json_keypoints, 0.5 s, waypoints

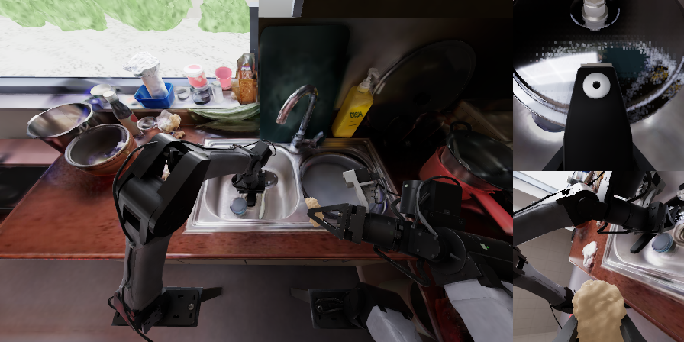R 183 -132 401, 39 85 -35, 25 -46 -85, 31. L 363 15 155, 12 -7 -99, -2 -100 7, 45. Camera 55 -3 760, 55 1 -83, 1 -100 0
{"right": {"points": [135.6, -233.8, 442.9, 176.2, -119.8, 423.0, 189.1, -143.5, 379.3]}, "left": {"points": [349.0, 23.2, 274.3, 362.4, -17.7, 157.7, 363.8, 46.7, 153.1]}}

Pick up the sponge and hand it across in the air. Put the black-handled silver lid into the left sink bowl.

{"right": {"points": [135.6, -233.8, 442.9, 180.1, -127.0, 409.7, 185.1, -136.3, 392.7]}, "left": {"points": [335.7, 36.5, 253.9, 335.9, -11.5, 134.1, 336.6, 83.5, 133.7]}}
